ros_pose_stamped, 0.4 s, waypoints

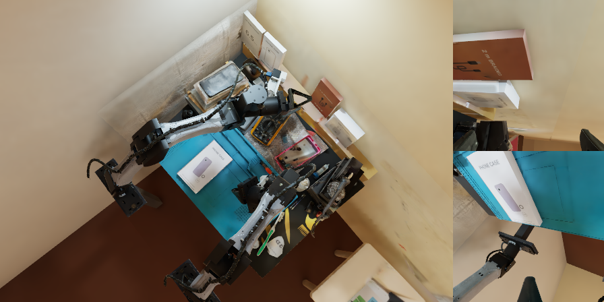R 307 -51 156, -37 58 -73, -31 -82 -49, 0. L 632 23 270, 85 -50 -16, 10 -14 99, 92. Camera 205 -138 1392, 13 16 -98, 78 -62 0
right_pose: {position: {x: 0.3075, y: -0.0512, z: 0.1557}, orientation: {x: -0.924, y: 0.098, z: 0.230, w: 0.288}}
right_gripper: {position: 0.0000}
left_pose: {position: {x: 0.6316, y: 0.0228, z: 0.2703}, orientation: {x: 0.673, y: 0.355, z: 0.339, w: 0.553}}
left_gripper: {position: 0.0920}

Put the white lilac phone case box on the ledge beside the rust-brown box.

right_pose: {position: {x: 0.3435, y: -0.0253, z: 0.1239}, orientation: {x: -0.954, y: 0.036, z: 0.110, w: 0.277}}
left_pose: {position: {x: 0.5234, y: 0.0609, z: 0.2256}, orientation: {x: 0.795, y: 0.273, z: 0.342, w: 0.419}}
